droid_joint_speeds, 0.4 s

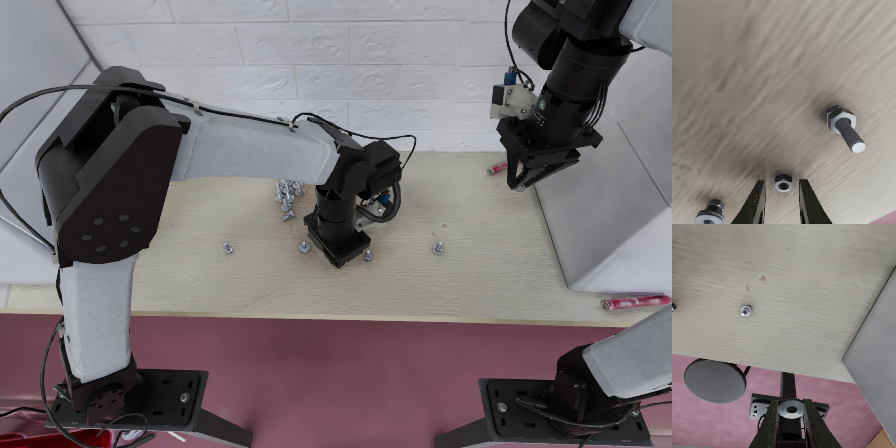R joints 13 92 90 -89 0 0, 263 -249 193, -1 -1 -100, 23 -97 1, 19. L joints -52 119 84 -57 0 0, 233 14 18, -1 2 -100, -79 -62 0, 25. Camera -83 -5 556, 59 3 -81, 3 -100 -2

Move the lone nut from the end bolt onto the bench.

[0.00, 0.00, 0.00, 0.00, 0.00, 0.00, 0.85, 0.02, -0.13, 0.21, -0.25, 0.00, -0.06, 0.65]
